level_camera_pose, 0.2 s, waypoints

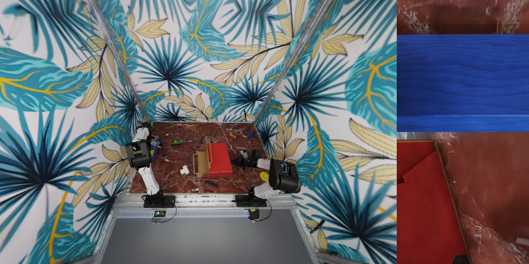R 296 851 382, -72 58 38, 51 82 -27, 0. L -406 815 488, -26 96 0, 0 0 -100, 87. Camera 890, 1 78 63, 100 -2 0
R574713345428558538551582473000 L399704372474596500500500400087

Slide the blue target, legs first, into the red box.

L399701372474596501500501400046
